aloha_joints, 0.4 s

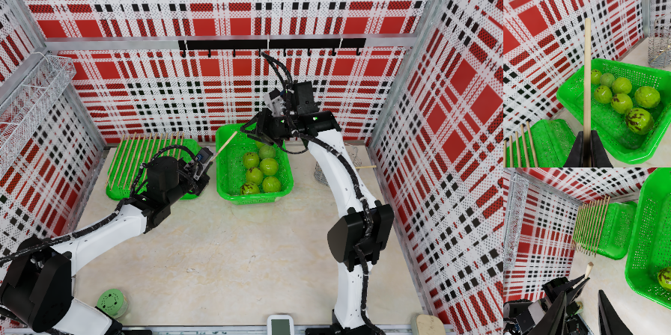R joints 16 115 125 -49 -42 36, 464 -58 350, 37 81 -46, 22 -56 -80, 30. L joints -29 89 59 15 2 24, 427 62 256, 83 -49 -27, -56 -73 -39, 6. Camera -125 -70 903, 64 0 -77, -1 -100 -1
[-0.507, 1.545, 1.027, 0.257, 0.032, 0.425, 0.06, 0.277, 2.000, 2.180, -0.861, -0.735, 0.624, 0.32]

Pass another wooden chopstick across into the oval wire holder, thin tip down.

[-0.510, 1.536, 1.025, 0.272, 0.038, 0.431, 0.00, 0.274, 1.998, 2.191, -0.874, -0.735, 0.621, 0.32]
